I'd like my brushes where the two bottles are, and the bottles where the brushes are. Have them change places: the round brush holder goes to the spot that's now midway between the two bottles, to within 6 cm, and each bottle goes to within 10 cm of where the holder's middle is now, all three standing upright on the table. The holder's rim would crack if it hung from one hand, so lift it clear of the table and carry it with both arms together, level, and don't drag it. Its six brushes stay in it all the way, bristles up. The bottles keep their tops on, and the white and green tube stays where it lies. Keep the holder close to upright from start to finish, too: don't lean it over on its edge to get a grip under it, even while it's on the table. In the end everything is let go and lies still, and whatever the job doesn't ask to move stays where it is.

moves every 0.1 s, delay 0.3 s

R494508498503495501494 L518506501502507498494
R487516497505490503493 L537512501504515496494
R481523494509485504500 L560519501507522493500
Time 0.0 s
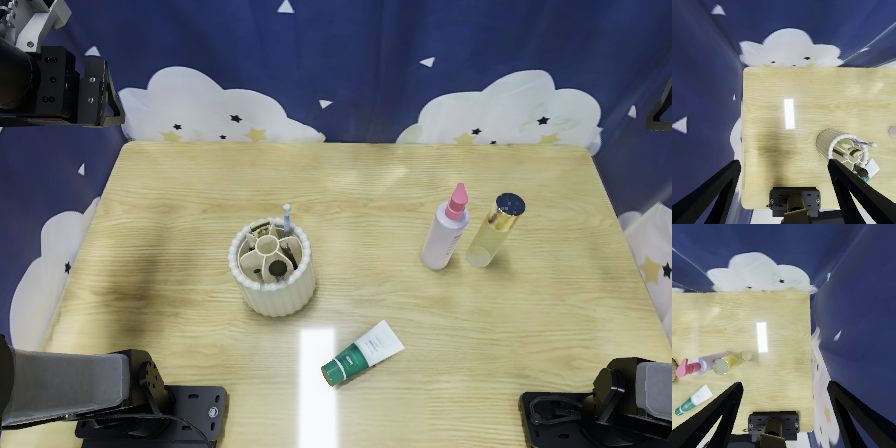C558 R603581335501589545600500498092 L424577340504590544600497497092

R476520495514482505500 L575517501511526491500
R477518495517481505500 L582516501513526489500
R478517497518481505500 L583515504513524488500
R478518498518480505500 L583516505513522487500
R478519499518480505500 L582515506513521486500
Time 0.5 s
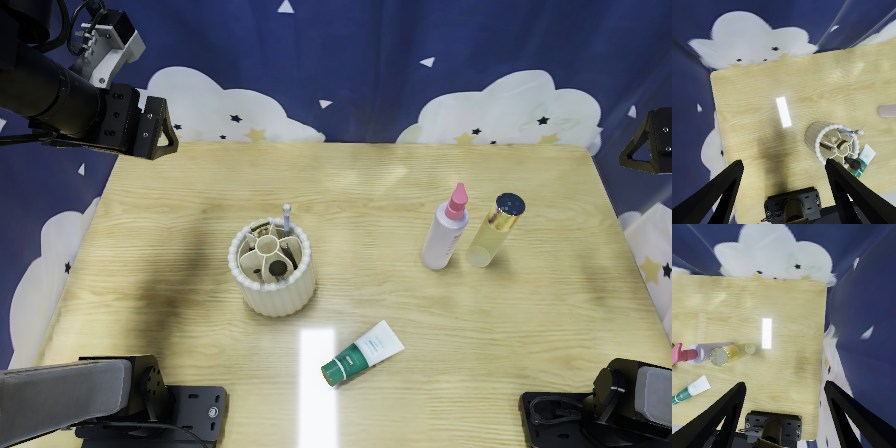C558 R598593330491589545599505509086 L442587339517590541596494474086

R478518498518479505500 L583514505513522485500
R478518498519479505500 L583512505513522484500
R477518498519478505500 L585512505513524483500
R475518498520477505500 L587516504512526483500
R475516500520475506500 L585517503512529483500
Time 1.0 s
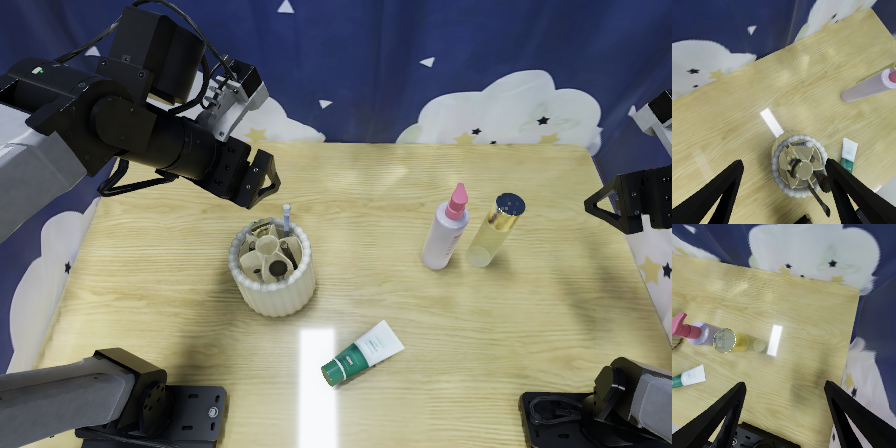C558 R592607325475582552595510529086 L473601337539584538581488443086

R475515500521475507500 L584514502513531483500
R475511503522474507500 L576508501514533482500
R474509504522474507500 L571505499515535481500
R475505507522473507500 L560502497514537481500
R476503509521474508500 L552500494514538481500
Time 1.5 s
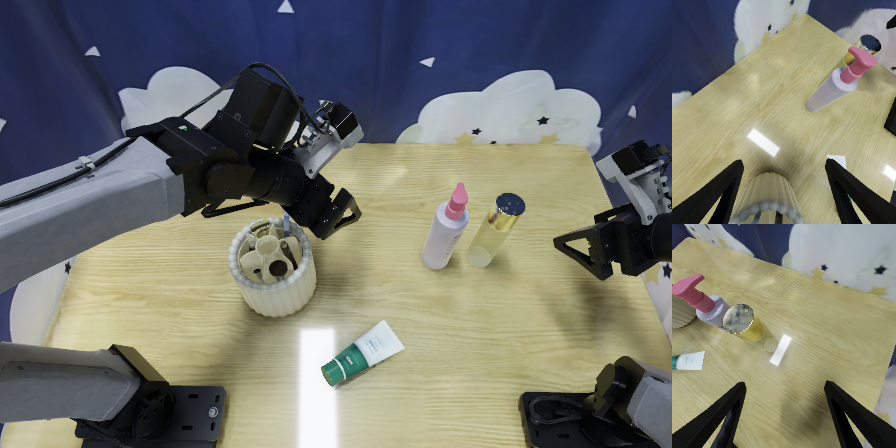C558 R585620322456572554584512552086 L501614336561575527556484419086

R479502510519476508500 L542496493513537483500
R481499509519479508500 L535490494513534483500
R483495507517483507500 L529483496512529484500
R485492505515485506500 L522480498511523485500
R487492503511489506500 L516481500509518488500
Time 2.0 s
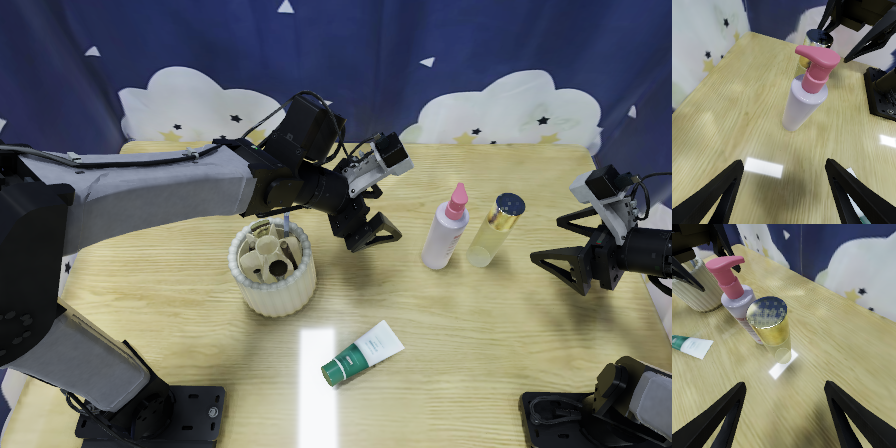C558 R578627324436559549566508575086 L519624335577564506518486403086

R488493502509490505500 L512484500507514490500
R489492501507493505500 L510486501505510492500
R491492500505495505500 L507487501503507493500
R492492499504496505500 L506487502502506494500
R492493498503496505500 L506488503502505495500
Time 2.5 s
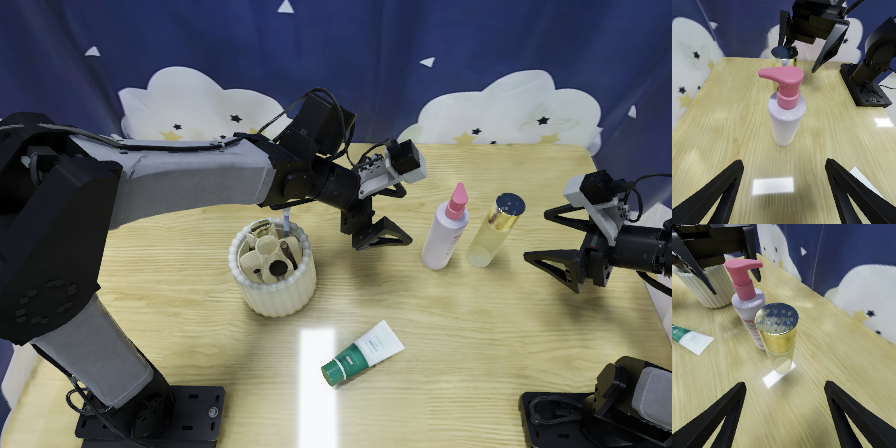C558 R576628326429552547556500583086 L524623334582556493496494400086

R492493498503497505500 L506488504502504495500
R494494498502497505500 L504491502501503496500
R495496498501498504500 L502495500500502498500
R497498498 L501498500
hold
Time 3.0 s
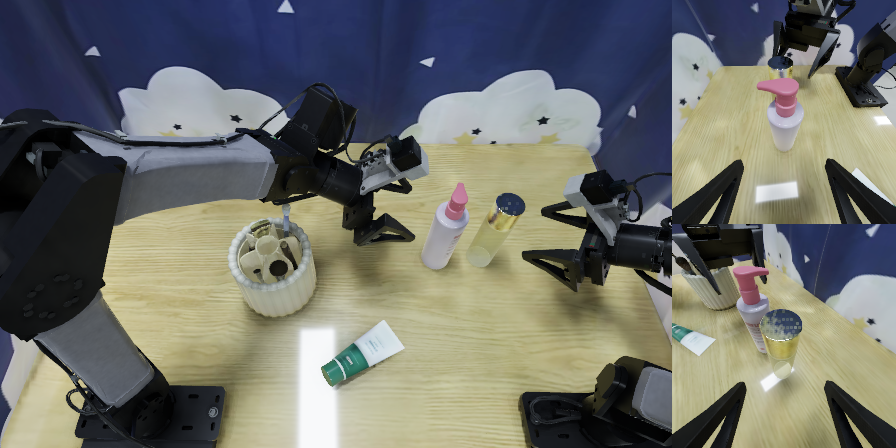C558 R575627327427549547553498585086 L525621335584553491491496400086

hold
hold
hold
hold
R489509507499496500500 L519507498500498499500
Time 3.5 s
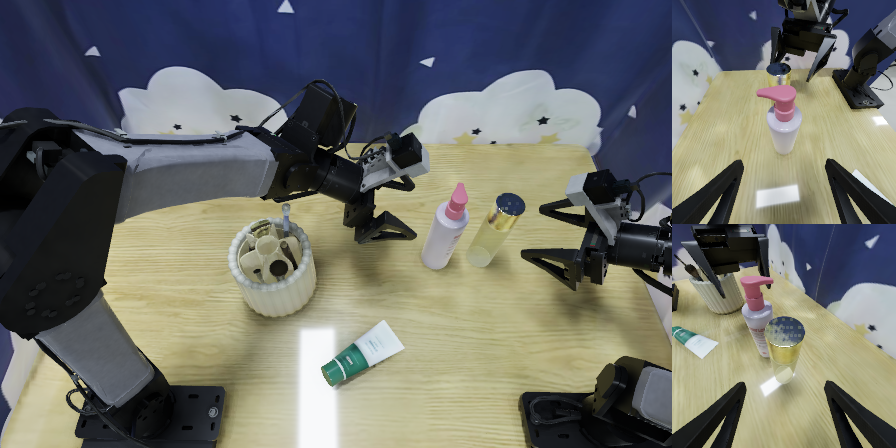C558 R574626327425546547552498586086 L526620335585552489489497401086

R478517515499491500500 L539513495500498497500
R470522520500491500500 L549518495500497497500
R472522524501495500500 L552517495500497497500
R480516525503501499500 L541508501502495497500
R486511526504504498500 L532502506503494496500
R495505523504506497500 L520498506503495497500
R501502519504506497500 L513497505502496498500
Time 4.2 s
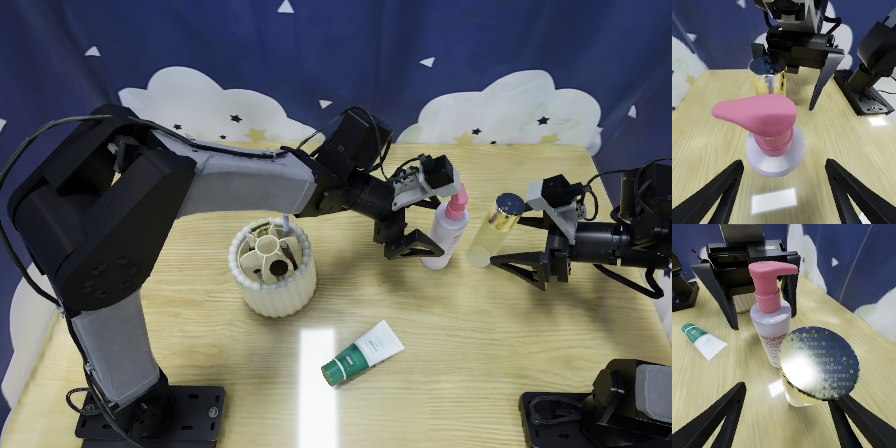C558 R562633329417545533539503592086 L539628332585551486488494401086

R506500515503506497500 L508497503501497499500
R506502511502505497500 L506497502501497499500
R505503509501504497500 L505499501
R505503508501504497500 L504500501
R504503506500503497460 L504500500501498500460
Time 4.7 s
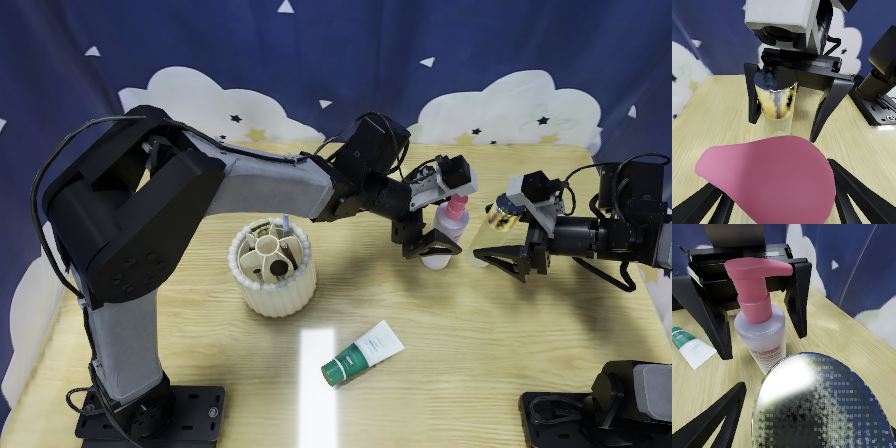C558 R559634333417544535539501592086 L544628333587549489490496401086

R503502504500502498460 L502501499500499500460
R502501502500501499460 L501502499500499501460
R501500501500501500473 L500502500500499501470
R500500500500500500477 L499502500500500501471
R500500500500500500478 L499502500500500500472
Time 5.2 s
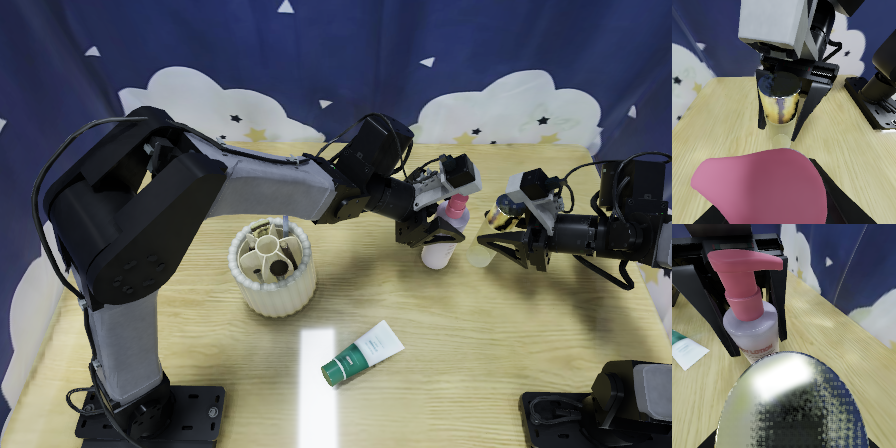C558 R560635335420546538542499591045 L545627333587548491492497400049

R500500499500500500478 L499502500500500500472
L499502500
L499502500
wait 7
L499501499
hold
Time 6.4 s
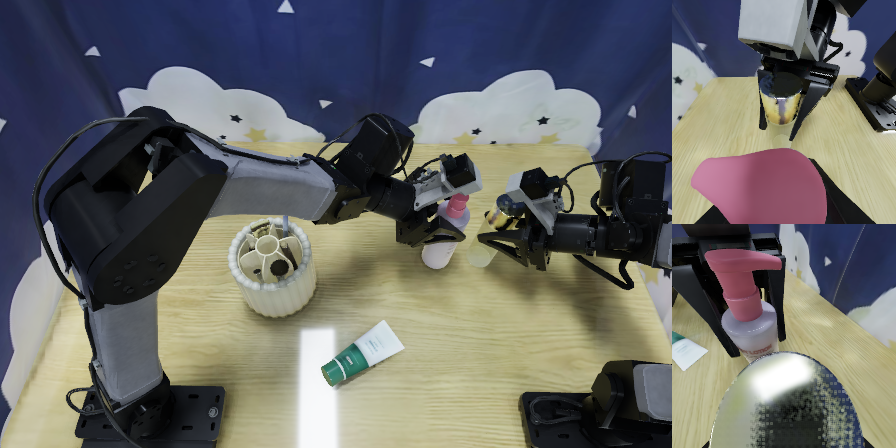C558 R560635335420546538543499590042 L545627334587548492492497400048

L499501499
hold
R499485500 L499486499
R499469500 L498470500
R484463519 L480464515500495501490
R468457541502501501490 L462459529500490501490
R453463559504502502490 L446460542501487499490
R449472569504505503490 L437463551503484497490
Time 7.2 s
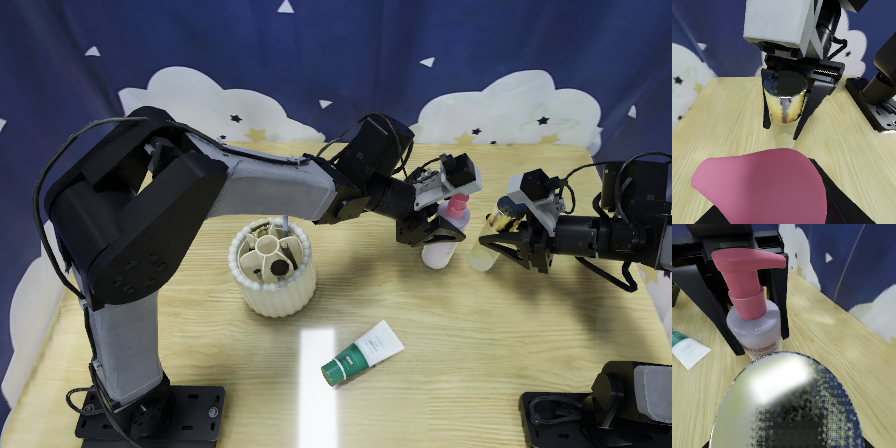C558 R560634333421548538544501590042 L545627334587549492492497400048

R448477575506508503490 L435468548504485496490
R447474580509509503490 L438471542505487496490
R443468581512509504490 L440470538506489495490
R440465579513508505490 L441467537507490494490
R437468575513508505490 L441468536507490494490
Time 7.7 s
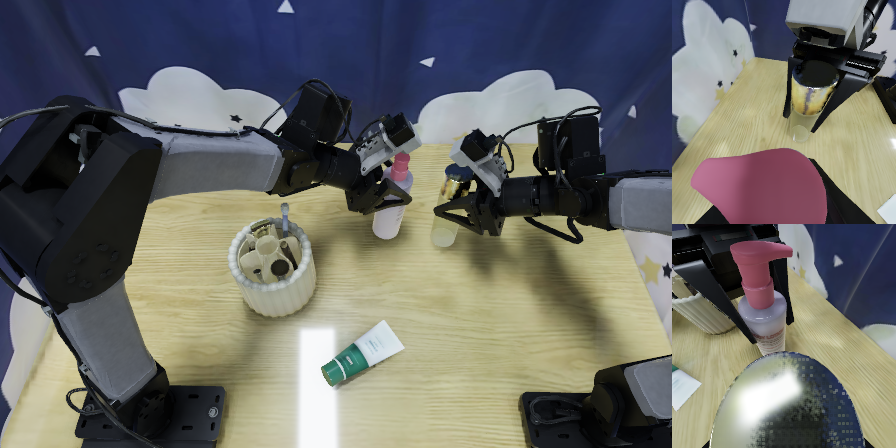C558 R541632347422554532542507590042 L522626351584554509516492402048

R435472571512508505490 L441470534507491494490
R450486557511507505490 L459482521507495494490
R465497544511506506490 L475494510507500494490
R483500532511505506490 L494499501507504494490
R490501526510504505490 L500506499506504496490
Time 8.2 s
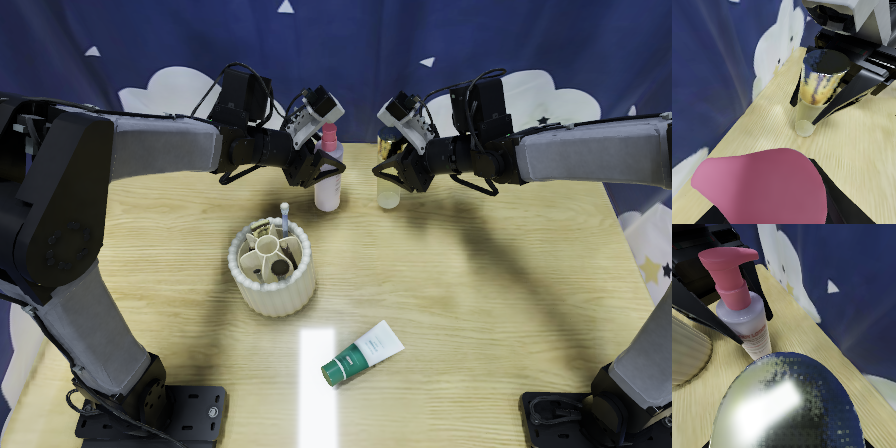C558 R518633368425555537547505588042 L495627368579555529539493408048

R494501522508503504490 L501506499504503498490
R495501517506503502490 L500505499502503499490
R497501514504503501490 L499506498
R497501512503502501490 L499506497
R498501513503502501490 L498506497
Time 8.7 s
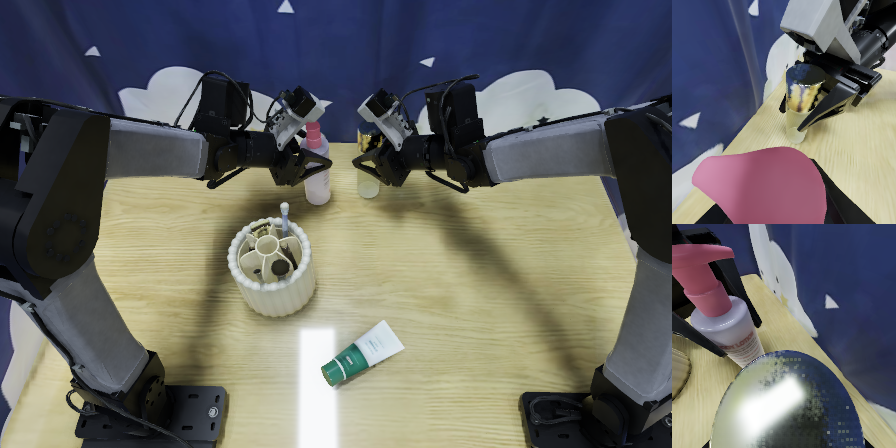C558 R512635374424549542549501587042 L492627370581548532538497408048

R498501513503502501490 L498506497
R498501511502502500540 L498505497499501501538
R499501507501502500540 L498505497498500500538
R499500504500501500533 L498504498498500500530
R499492503502500501506 L499497500
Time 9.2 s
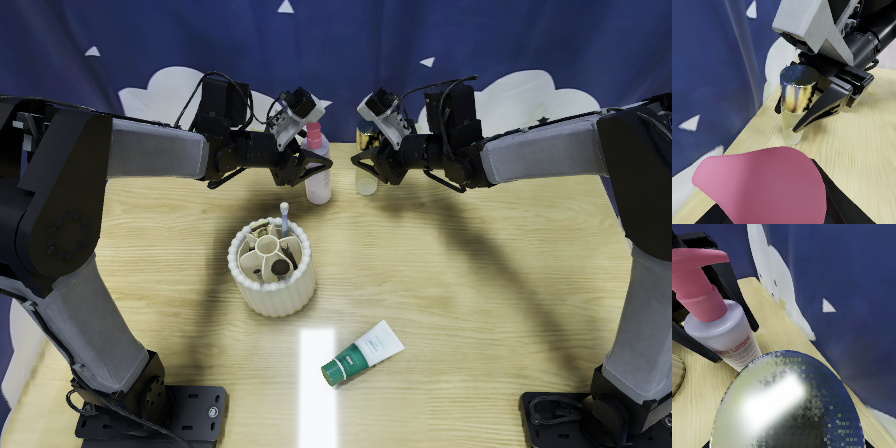C558 R511635376423547544549500587047 L492628370582548531537498407052

R498490503 L500492502
R498491501 L500492502
R498493500 L501492501
R499494500 L501492501
R513486492 L487485496
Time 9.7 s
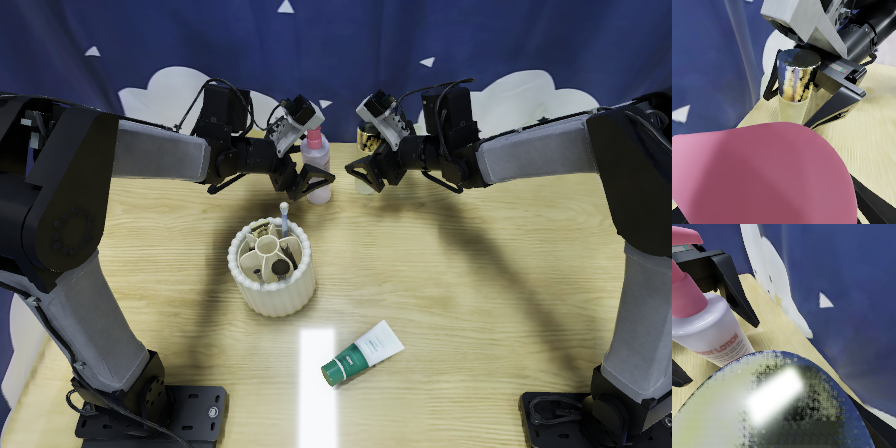C558 R511637377425548545551499586086 L492631369582549530537496407085

R526478484 L472477490
R531473474495502500500 L463470485496497501500
R535470470489505500500 L462469479491495502500
R520475464481509499500 L470477473482492504460
R509489456472512498500 L474483470475490506460
R499500447465515496460 L472482468471487507470
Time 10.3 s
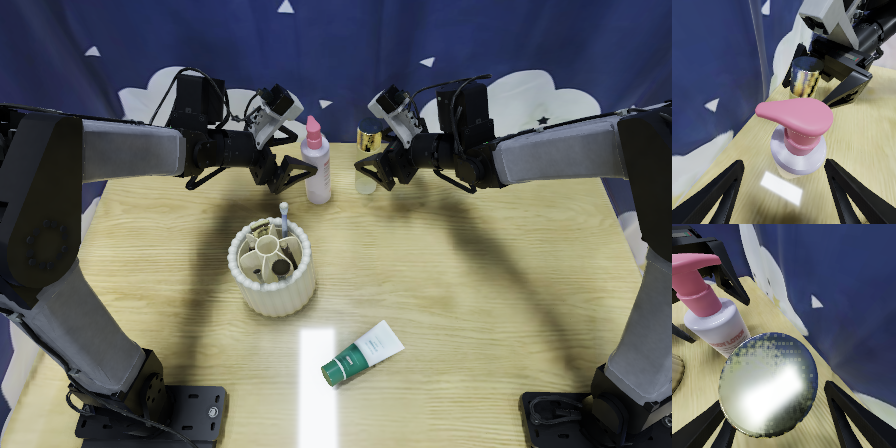C558 R517631375426548547553500585086 L482625369580550534541496409085

R492504441462516495460 L468480467470484508491
R489497437463518495470 L461483460468482509495
R490489437465520495491 L459487454467481509500
R492488436466521495500 L457492447466481509500
R493491435466522494500 L456494442465481509500
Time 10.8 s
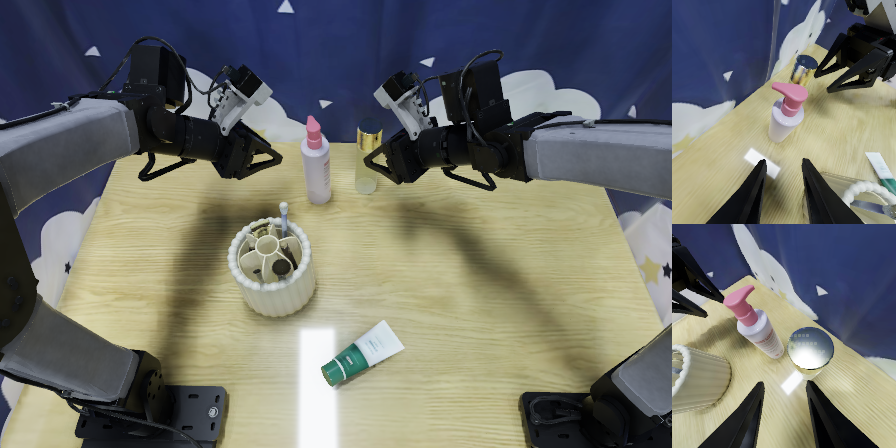C558 R516623360432561541564521574044 L471615360572562530554476419038

R496497436465522493500 L458498440466482509500
R499500437465522492500 L460500439466482509500
R503503443465523492500 L466505441466483509500
R504506447466523492500 L471507443466483509500
R505510458469520492500 L481508453470485508500
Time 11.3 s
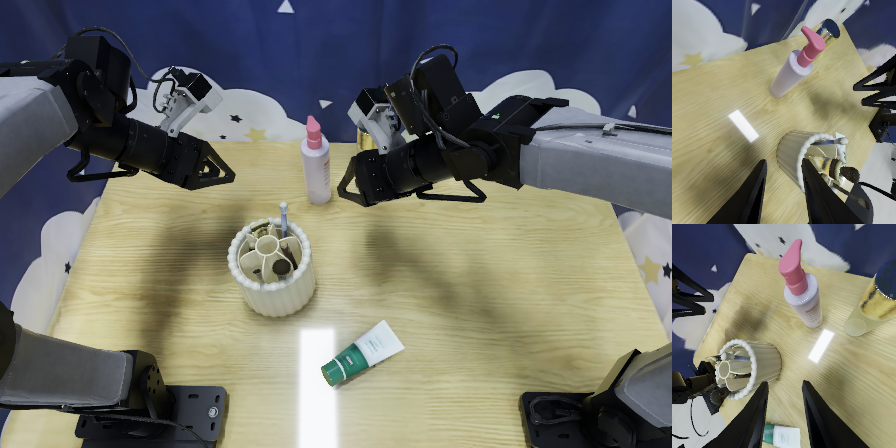C558 R505616337440575527576543548038 L454612345560577520573457447038

R505515467472518492500 L488507462474487507500
R506519478477514492500 L495506471479490506500
R506522482480510492500 L498506478482491505500
R506519483483507493500 L500505482485493504500
R504515485486504494500 L502505485487494504500
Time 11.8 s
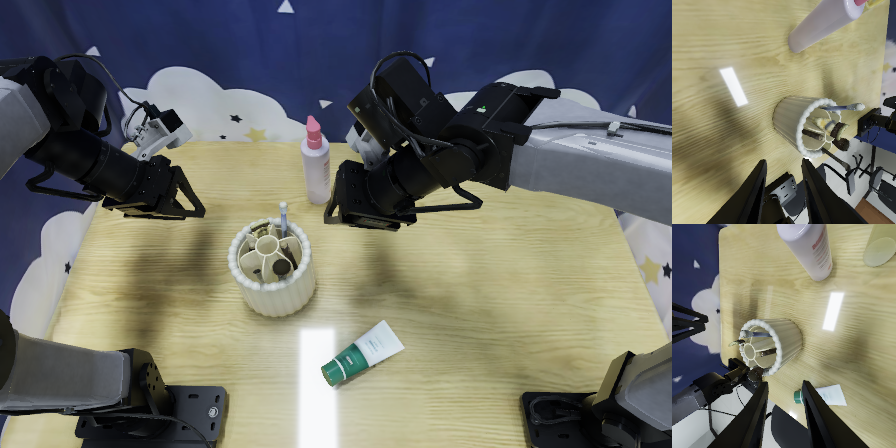C558 R501613324447583514584552515038 L446615331551586504584451477038

R504511486489502495500 L502505486489497503500
R505510487491500495500 L503504487491498502500
R506510486492499495500 L501504488492499502500
R507510486493499495500 L501504488492500502500
R507511487493499495500 L501504488493500502500
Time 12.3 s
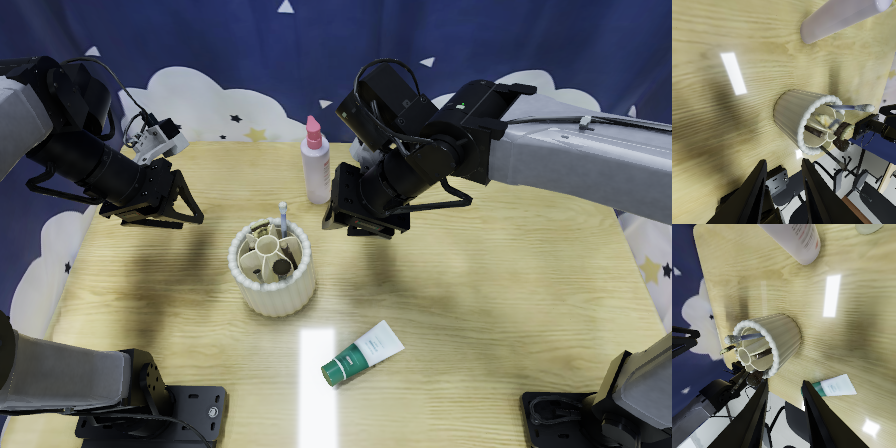C558 R501616323450586509586550501038 L445616329549587500587452488038

R507511487494499495500 L502503488493500501500
R506510489494499496500 L502503490494500501500
R504507492496499497500 L501503492495500501500
R503505495497499498500 L500503495496500500500
R502503497 L500502497
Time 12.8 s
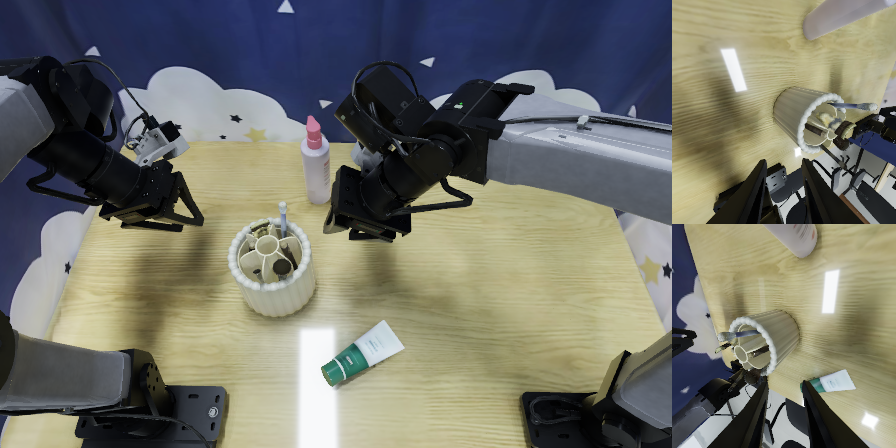C558 R501617321452587506587549499038 L445616328548588498587452490038

R501502499
hold
hold
hold
R489509499 L510510497
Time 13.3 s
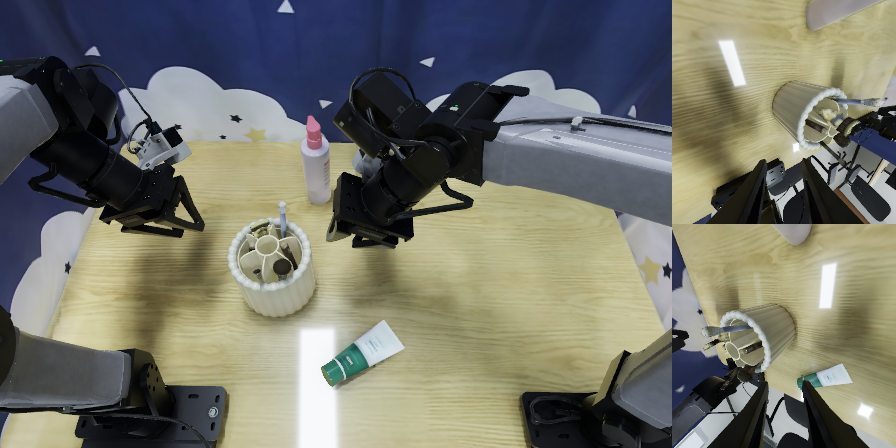C558 R502618319453588503588547498038 L446617326548588494587452492038

R479517498 L519519494500500500500
R475520498500501500500 L523522495501500501500
R473516504502502502500 L522514504505498501500
R474509509504503503500 L519508512509497500500
R479501512505503504500 L513503514509497500500
R478498513505503504500 L513502513508497499500
R479497513505502504500 L513501513508498499500
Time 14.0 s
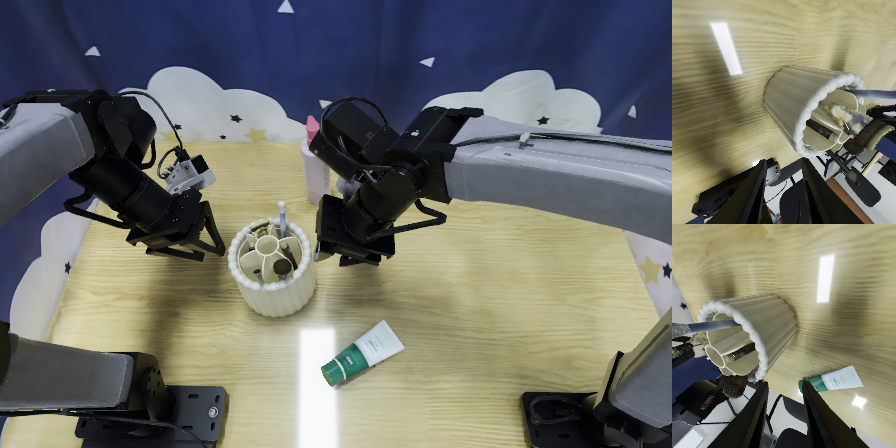C558 R497626315457590498590543498038 L453625321547587485588452494038

R481496513506502504500 L513500511508498499500
R485499512506502503500 L510501510508499499500
R489501511505502503500 L507501511508498498500
R489501512505502503500 L506502511508499498500
R491504512505502503500 L504503511508499498500
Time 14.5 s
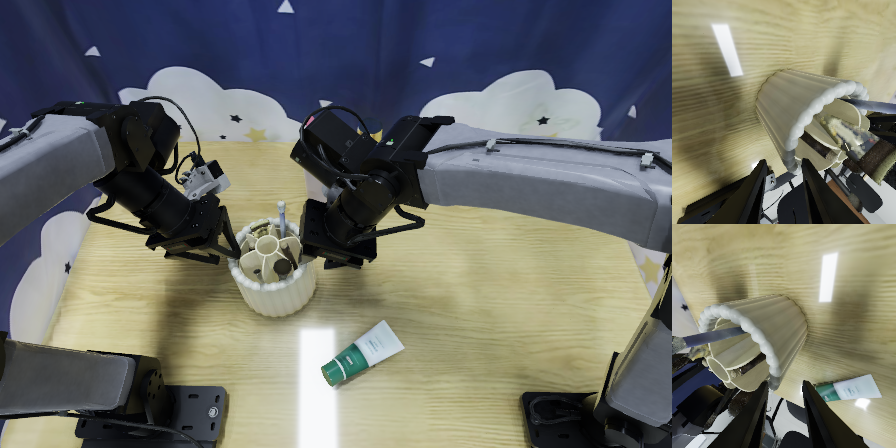C558 R492628316456590497590544497038 L457628321546588487588453495038

R493506511505502502500 L504503512508500498500
R495508510505502502500 L503502511508500499500
R497507508504502501500 L502501511507500499500
R498507507504502500500 L502500510507500499500
R499506507504502500500 L501499510506500500500
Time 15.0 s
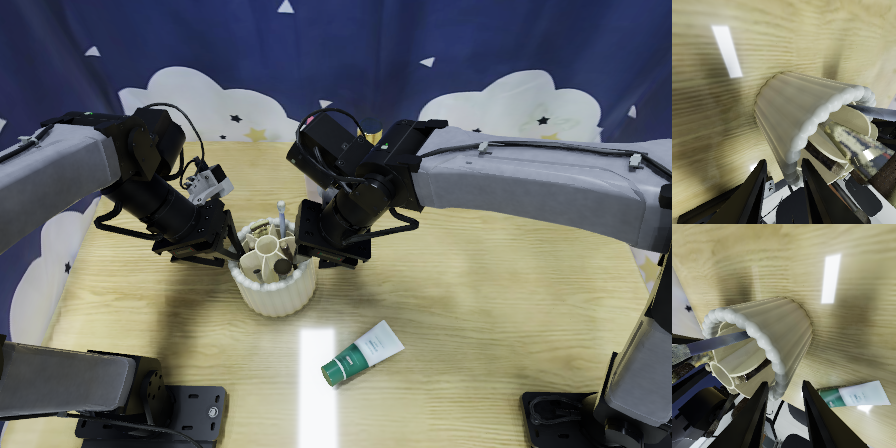C558 R490629317454589498589546498038 L458630321547588488588452496038

R499505507504502500500 L501498509506500500500
R500506507503502500500 L501498509506500500500
R500506506503502500500 L501498509506501500500
R500505505503502500500 L501498508506501500500
R500503504 L501497506505500500500
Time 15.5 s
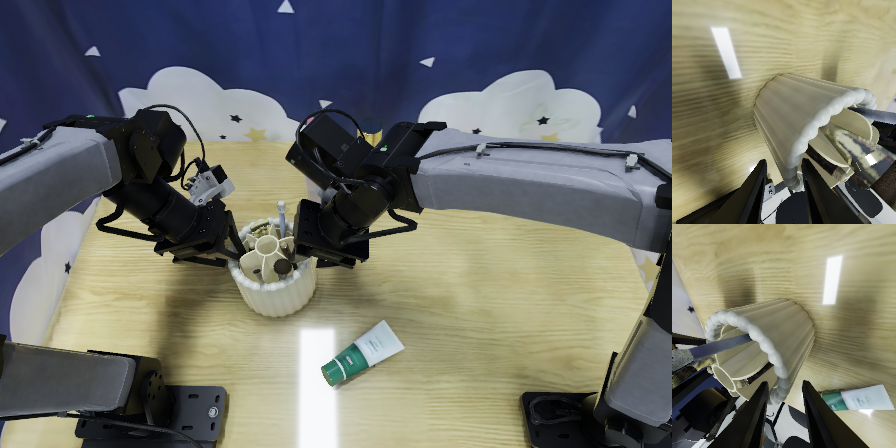C558 R489629317453588499588547498038 L458631322547587489588452496038

R499501503 L501497504503500500500
L500498502
hold
hold
hold
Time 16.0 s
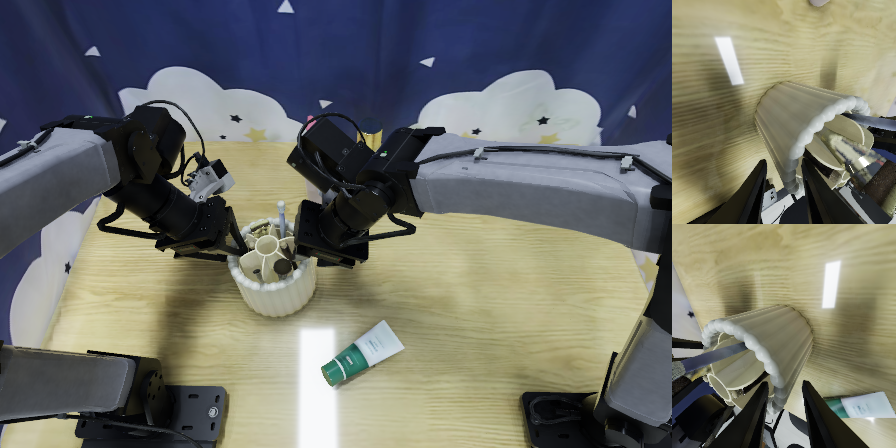C558 R489631319453588503588547497038 L459630324547588493588453493038

hold
R501500499499499499471 L500500500500500500471
R501500499499500499471 L500500500500500500471
R502501499499499499483 L499500500500500500482
R502501498499499499483 L498501500500501501482
R502501498499499499483 L498501500500501501482
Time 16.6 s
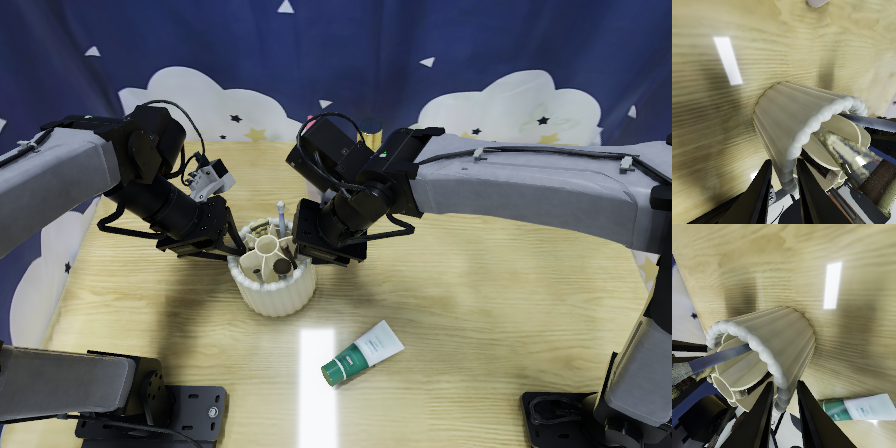C558 R488631319452588504588548497027 L459630324548588493587452494027

R502501498
R502501499
R502501499
R502501498
R502501498
R502501499
R502501499
R502501499
hold
R501491500 L500491500
R501483500 L500482500
R510468501500498499490 L509467500500500500490
R521453500 L520454501
R542458502500496500490 L540458502500496497490
R560464504501493501490 L558465502499492494490
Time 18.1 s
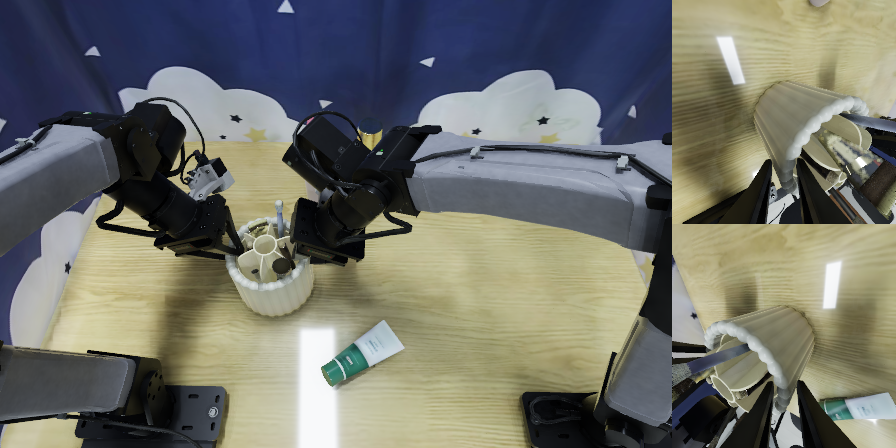C558 R488630319453588503588547497027 L458629324545589493589454493027

R572473504501491501490 L570475500498490492490
R574480506502491502490 L573482502498490492490
R573484510503492503490 L572485506499489492490
R572485511504492503490 L572485508499489493490
R571484512504492504490 L571484509500490493490
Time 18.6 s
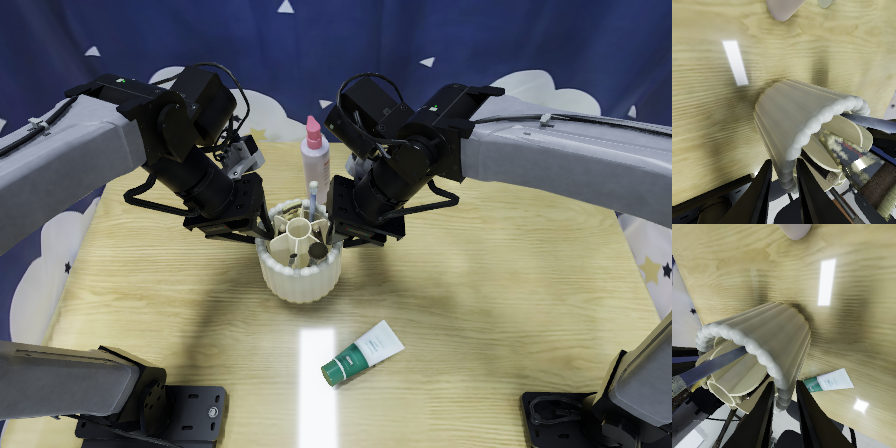C558 R503621321455589499589545499025 L474619325541591495591458493027

R571484512505493504490 L571483509500490493490
R570485511504493504490 L571484509500490493490
R570485510504493504490 L570484508499491493490
R569485510504493504490 L570484508499491493490
R568486510504493504490 L569484507499491494490
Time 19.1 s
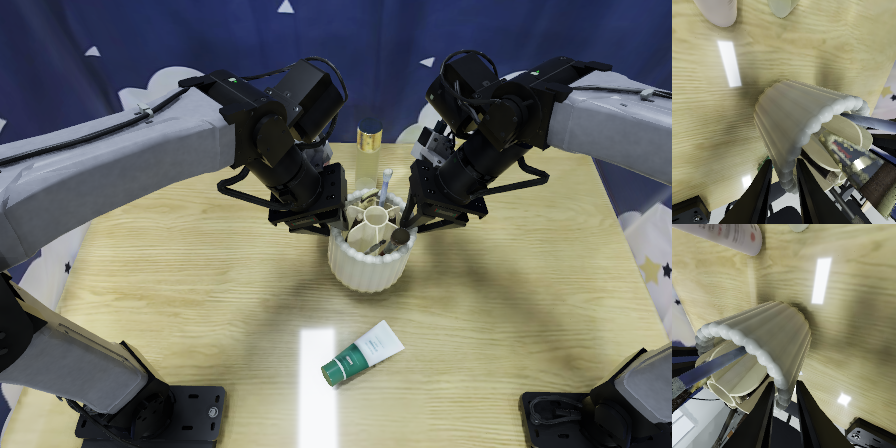C558 R530621327456589494589545507025 L501619328542591499591458501027

R566488510505492504490 L567486506499491494490
R564491511505492504490 L565490506498491494490
R544504509504493504490 L545503505498492495490
R526516506504494504490 L527515502497493495490
R510519503504496505490 L511517499497495496490
